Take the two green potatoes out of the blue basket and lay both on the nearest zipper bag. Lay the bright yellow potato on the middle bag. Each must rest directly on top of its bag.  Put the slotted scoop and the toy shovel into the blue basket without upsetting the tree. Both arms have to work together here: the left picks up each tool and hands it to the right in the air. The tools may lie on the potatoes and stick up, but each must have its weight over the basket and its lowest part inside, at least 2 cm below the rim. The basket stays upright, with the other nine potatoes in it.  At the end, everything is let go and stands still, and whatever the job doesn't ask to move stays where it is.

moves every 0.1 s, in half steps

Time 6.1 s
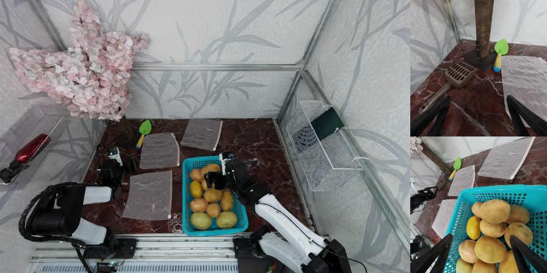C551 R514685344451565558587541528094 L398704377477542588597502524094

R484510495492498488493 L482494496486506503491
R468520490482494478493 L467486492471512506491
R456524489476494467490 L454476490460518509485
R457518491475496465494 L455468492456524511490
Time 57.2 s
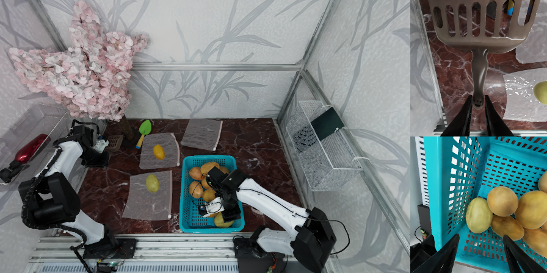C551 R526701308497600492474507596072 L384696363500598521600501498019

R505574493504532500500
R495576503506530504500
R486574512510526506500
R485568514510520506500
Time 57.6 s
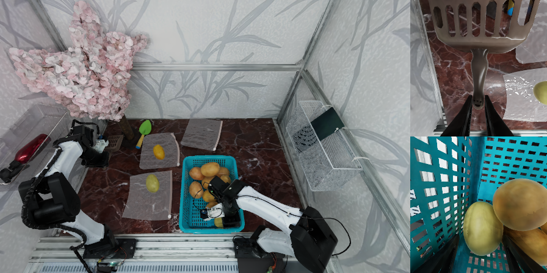C551 R527713306497600493486507599072 L384696363500598521600501498019

R488564511506512504500
R490542507503508501500
R492524506
R495510503
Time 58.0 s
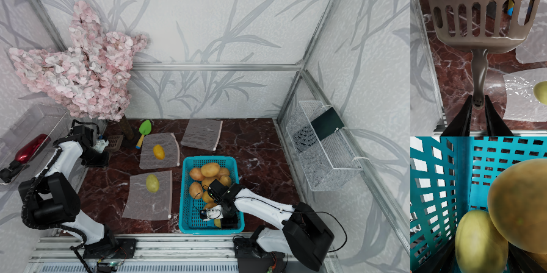C551 R526719307496600494489505599071 L384696363500598521600501498019

R496508502
R498506501502502499495
R500506500502502499495
R500506500501502497490
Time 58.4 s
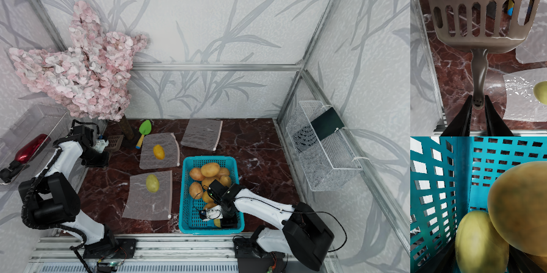C551 R526719307495600494489505599068 L384696363500598521600501498019

R500506500499504498490
R501506502499504498490
R503506501499504498490
R501506502501504497495
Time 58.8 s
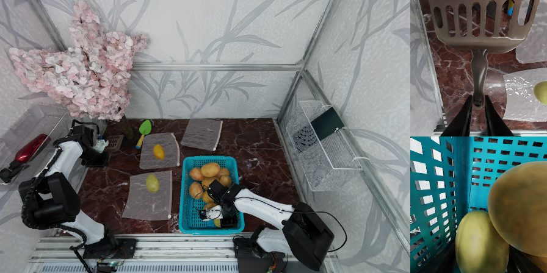C551 R526719307495600494489505599066 L384696363500598521600501498019

R501506502501504497495
R501472502502502499495
R499440503503500501505
R497398504505500504500
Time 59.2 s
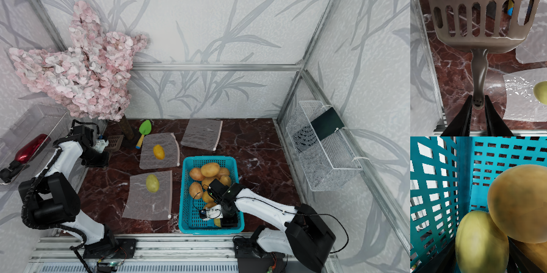C551 R525715307494600495489504599066 L384696363500598521600501498019

R498370505505498506500
R502360499504498503500
R508362489499498498500
R481376489497498499500
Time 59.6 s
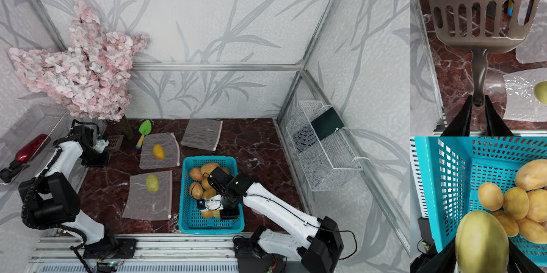C551 R522692310488599501488497599066 L384696363500598521600501498019

R456390493496498502500
R434434498
R424470505496504500500
R420494507496506502500
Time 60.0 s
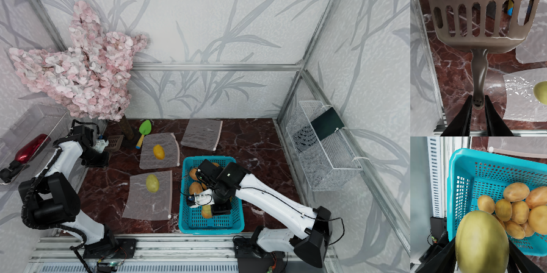C551 R512681309487599499483498599066 L384696363500598521600501498019

R441494508500508504500
R429490519505508509500
R417490522505508511500
R399494527506506512500
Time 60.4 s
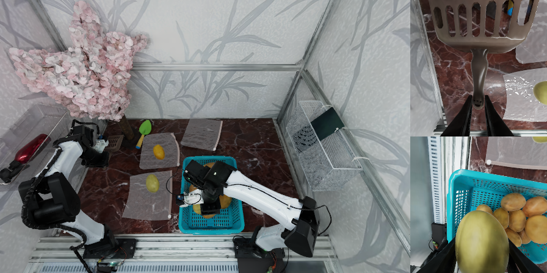C551 R503681310487599499483499599066 L384696363500598521600501498019

R420498523505506511500
R421496525506506512500
R413494524506506512500
R397494526507504514500
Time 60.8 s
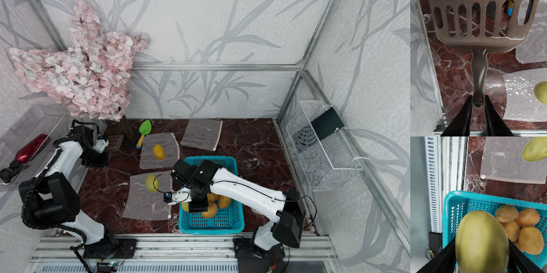C551 R491682312484599500483497599066 L384696363500598521600501498019

R417496522506504512500
R420496523506506512500
R416494525506506512500
R397494526507504514500
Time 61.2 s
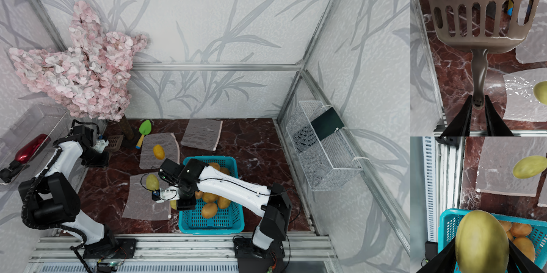C551 R480682315480598501483495598066 L384696363500598521600501498019

R417498522505504511500
R417500522505504511500
R413496524505504511500
R398496525506504512500
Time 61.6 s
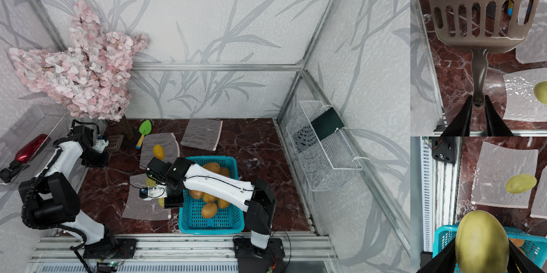C551 R468683317477597502483494598066 L384696363500598521600501498019

R419500521505504511500
R422502520507504510500
R417500522507504510500
R398500525508504512500
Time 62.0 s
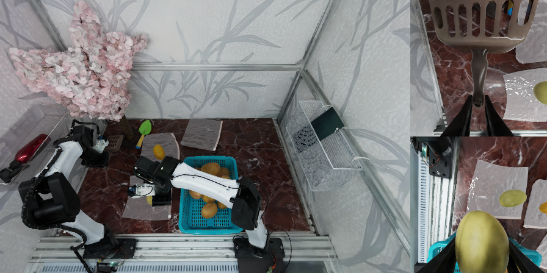C551 R456683319472596503482491598066 L384696363500598521600501498019

R422504520506504508500
R433524519504506503500
R434536520502506499500
R418544524
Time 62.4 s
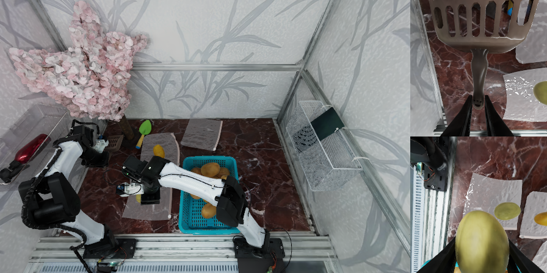C551 R445686321470595504482490598066 L384696363500598521600501498019

R433568519501504493500
R456584511500504487500
R472592507498504483500
R480564508501504488500
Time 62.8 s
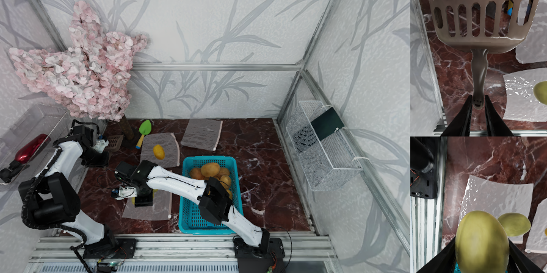C551 R438697322476597502481493598066 L384696363500598521600501498019

R482562509502504490500
R485560510502504490500
R484562508501504493500
R486564507500504491500
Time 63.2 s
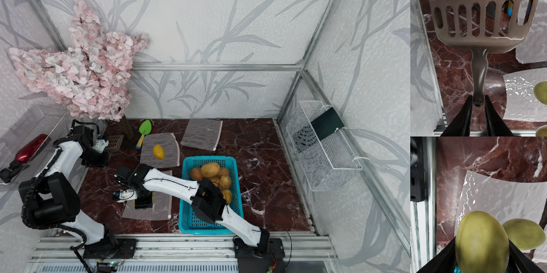C551 R437707323482598500481496598066 L384696363500598521600501498019

R489548505502504495500
R488540506
R486534507
R488536506504502500500
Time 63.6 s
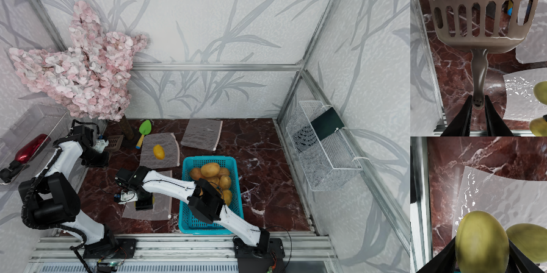C551 R437711323483599499481497598066 L384696363500598521600501498019

R489536505
R490536507
R492544506
R494546505
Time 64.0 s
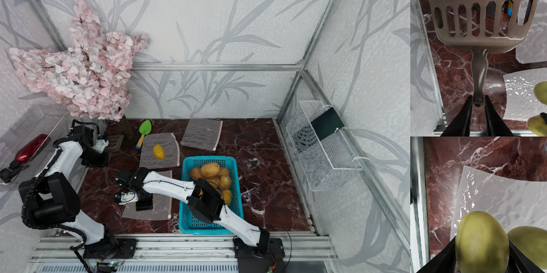C551 R436713323483599500481497598066 L384696363500598521600501498019

R492544506
R492536506
R494532505
R494528505
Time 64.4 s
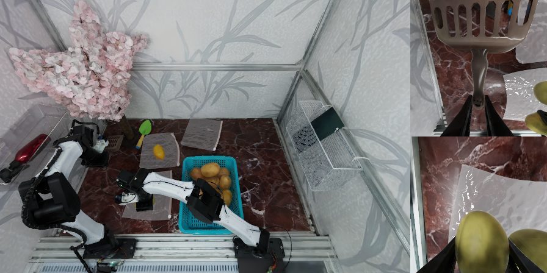C551 R436715323483598500481497598066 L384696363500598521600501498019

R496526505
R496526505
R496526505
R496526505
R496526505
R496526505
R496526505
R496526505
R496526505
R496526505
R496526505503504496521
R496526505503502496521
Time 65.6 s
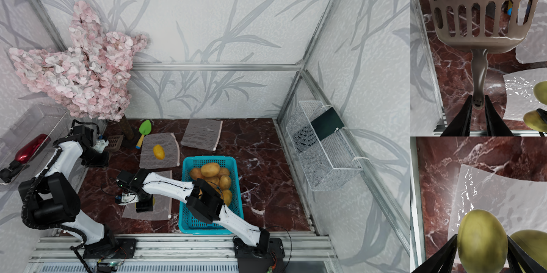C551 R436716323483599500481497598079 L384696363500598521600501498019

R496522505503502496513
R496514505
R493508504
R493506504
R496476505501504502500
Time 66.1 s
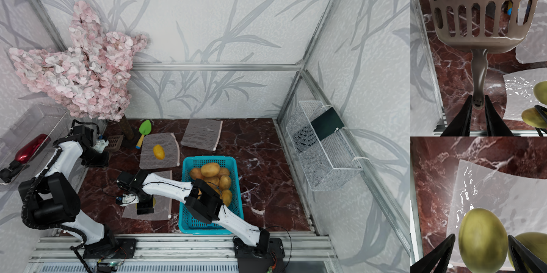C551 R436717323484599500481497598086 L384696363500598521600501498019

R498446505
R501432506
R509420509493512508495
R523420510483518511495
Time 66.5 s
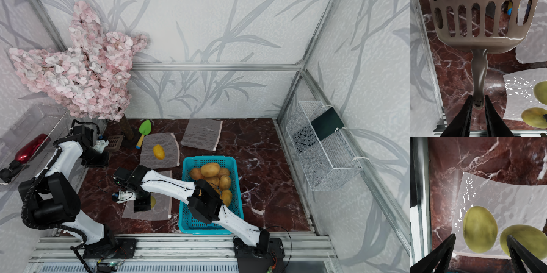C551 R435709323482598500482497598083 L384696363500598521600501498019

R524426508480518510495
R524404517477522521490
R523394522472528528491
R521392519470528533490 L528490506500502487500
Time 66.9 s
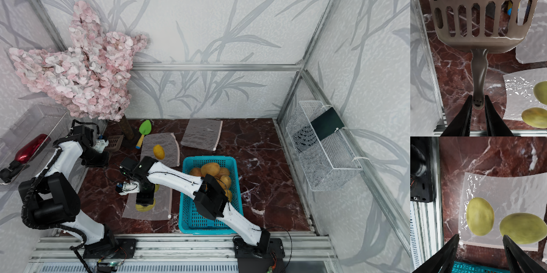C551 R440701326476597490492508599070 L384696363500598521600501497019

R516394519469528536492 L557480511502502472500
R505416511475522531495 L565476512501502468500
R504424512475522531493 L579472514501502462500
R505428513475522531494 L587474512500502455500
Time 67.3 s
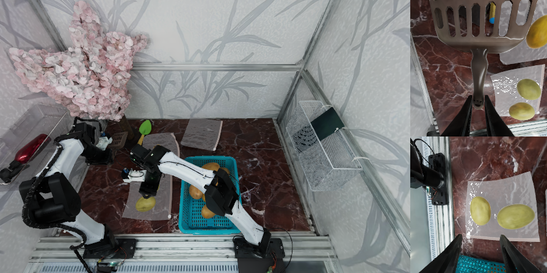C551 R443692328464591482502521598060 L393692365512597522599488495019

R507434514476520528500 L580478511498502461500
R511428526478522532500 L584474511498502456500
R515426528477524534500 L590470513499500454500
R514436522480520531500 L580472511499500458500
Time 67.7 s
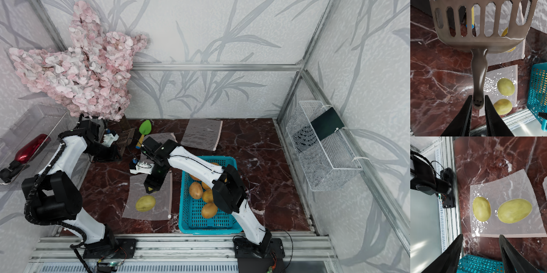C551 R447687332454585475511533594059 L404689367530593523595471493019

R516438530479522533495 L587468512500500455500
R518442536478522536495 L590466514499502454500
R518448531481520532500 L581468513499502458500
R520446539482520534500 L585466513500502455500
